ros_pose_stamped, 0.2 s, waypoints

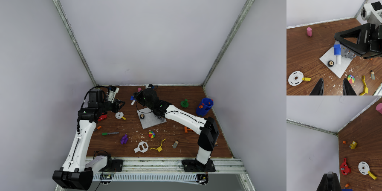R 381 116 307, 73 59 -34, -2 -48 -88, 8. L 299 197 327, 62 -58 -53, -53 -81 27, 32. Camera -130 49 910, 64 2 -77, 0 -100 -2
right_pose: {position: {x: 0.3814, y: 0.1159, z: 0.3070}, orientation: {x: -0.791, y: 0.213, z: -0.340, w: 0.463}}
right_gripper: {position: 0.0085}
left_pose: {position: {x: 0.2988, y: 0.1975, z: 0.3269}, orientation: {x: 0.854, y: -0.185, z: 0.416, w: 0.251}}
left_gripper: {position: 0.0316}

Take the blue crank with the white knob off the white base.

right_pose: {position: {x: 0.3658, y: 0.1282, z: 0.3334}, orientation: {x: -0.751, y: 0.215, z: -0.341, w: 0.522}}
right_gripper: {position: 0.0000}
left_gripper: {position: 0.0320}
